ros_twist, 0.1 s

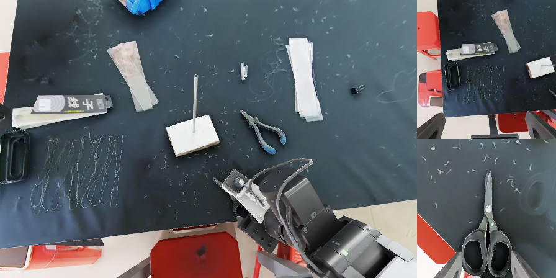R 171 -87 15, 28 33 -90, 74 -67 -2, 55. L 270 265 303, 45 -2 -89, -1 -100 2, 92. Camera 151 10 555, 31 -4 -95, -6 -100 2

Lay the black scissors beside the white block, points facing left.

right_twist: {linear: {x: 0.032, y: 0.025, z: 0.107}, angular: {x: 0.00, y: 0.00, z: 0.00}}
right_gripper: {position: 0.015}
left_twist: {linear: {x: 0.000, y: 0.000, z: 0.000}, angular: {x: 0.00, y: 0.00, z: 0.00}}
left_gripper: {position: 0.092}
